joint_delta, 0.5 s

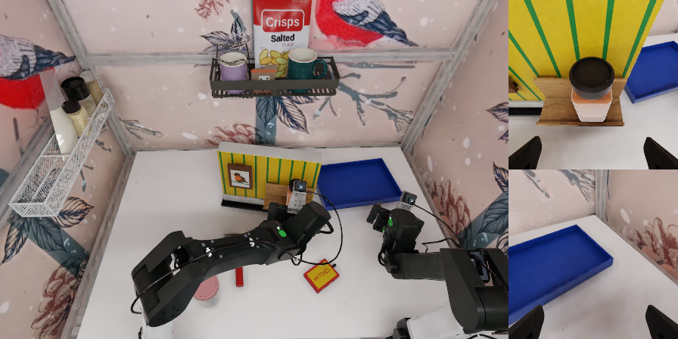R joints 0 87 20 45 23 11, 369 -373 104, 85 -40 -35, -43 -90 -3, 96. L joints -59 105 74 -11 -41 -29, 341 -54 174, 85 -15 -51, -18 -98 -2, 96. Camera -121 64 888, 65 0 -76, -2 -100 -1

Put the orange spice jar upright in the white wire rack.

L562589588527545545500
